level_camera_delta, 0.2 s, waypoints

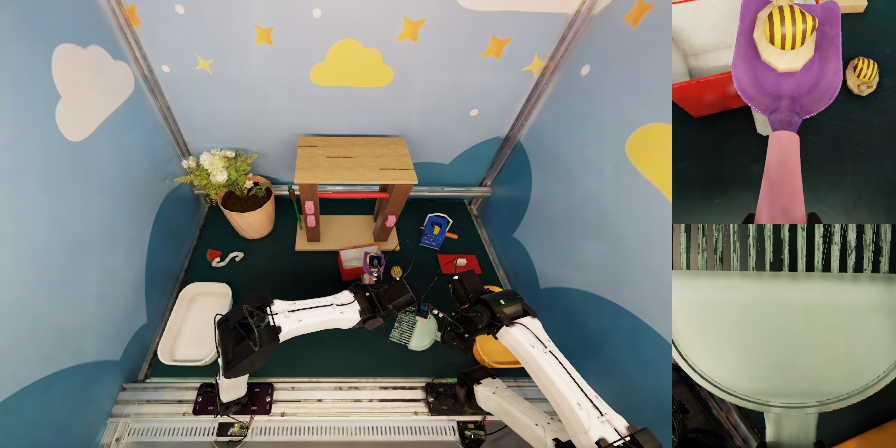R 311 749 232, -10 99 7, 47 -1 88, 22. L 123 746 365, 12 72 68, 99 -6 -11, 22. Camera 884, 2 77 64, 100 -2 0

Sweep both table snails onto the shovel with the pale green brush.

R500500500500500500483 L504497502501499501482
